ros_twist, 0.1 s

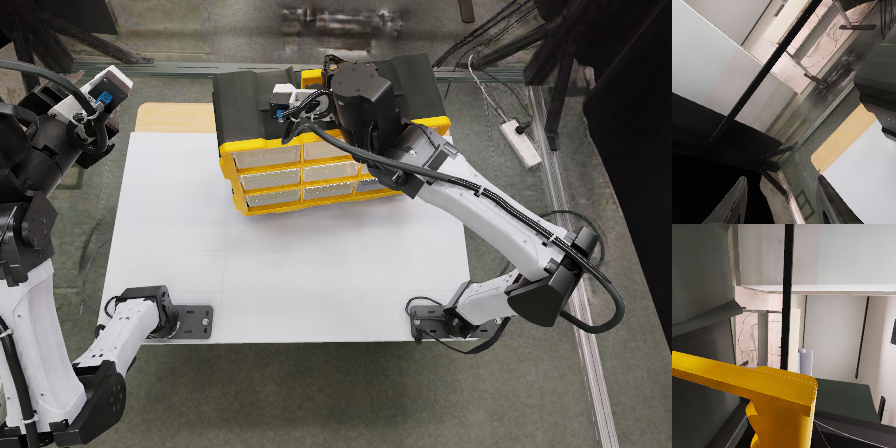R 348 -25 377, 92 27 -27, 27 4 96, 20. L 244 294 439, 94 -14 -32, -34 -62 -71, 44. Camera -127 1 934, 35 -5 -93, -1 -100 5

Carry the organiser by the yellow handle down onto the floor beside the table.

right_twist: {linear: {x: 0.010, y: 0.017, z: -0.012}, angular: {x: 0.02, y: -0.01, z: 0.01}}
right_gripper: {position: 0.000}
left_twist: {linear: {x: 0.000, y: 0.000, z: 0.000}, angular: {x: 0.00, y: 0.00, z: 0.00}}
left_gripper: {position: 0.045}
